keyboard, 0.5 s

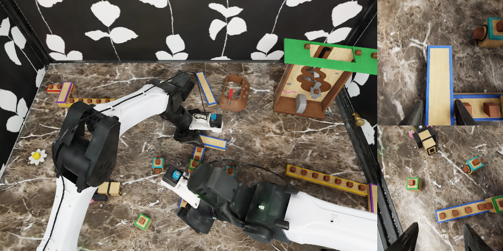R -12 592 152, -57 78 25, 49 9 87, 57. L 37 681 373, 56 81 -16, -26 -1 -97, 41. Camera 712, -1 85 53, 100 1 0

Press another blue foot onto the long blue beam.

L> a32 r30 s5 k1 q5 j1 x1
